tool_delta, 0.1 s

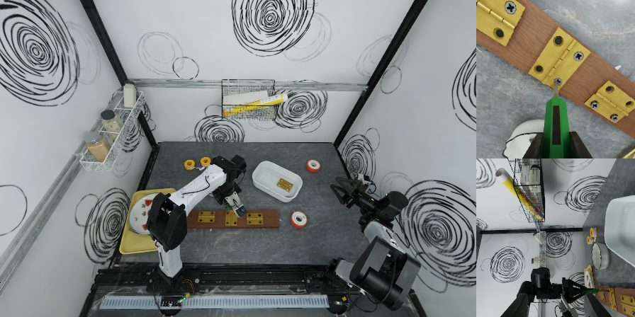R 401 649 421, -71 0 71, -1 100 -1, 49. L -30 763 396, 1 100 0, -80 1 -60, 21. Camera 900, 2 77 64, 100 -2 0

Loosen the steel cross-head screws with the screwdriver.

R500500500500500500501 L500505490502499499479
